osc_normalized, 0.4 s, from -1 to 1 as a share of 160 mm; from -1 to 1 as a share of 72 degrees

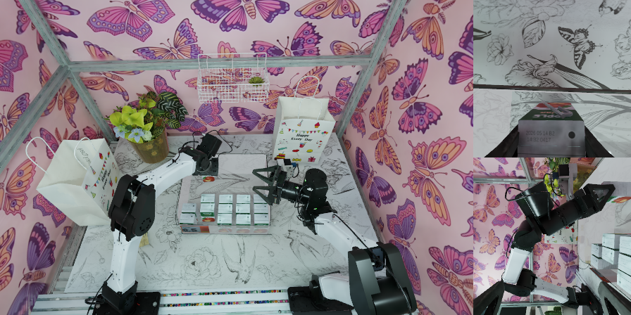R 303 -113 251, 40 91 -5, 0 -5 -100, 92. L 470 68 99, 51 1 -86, -3 -100 -3, 51. Camera -133 -40 919, 62 -1 -78, -3 -100 -1

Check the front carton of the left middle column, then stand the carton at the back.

[0.001, -0.003, -0.002, -0.002, -0.004, -0.002, -1.00, 0.016, -0.017, -0.085, 0.002, -0.003, -0.002, 0.12]
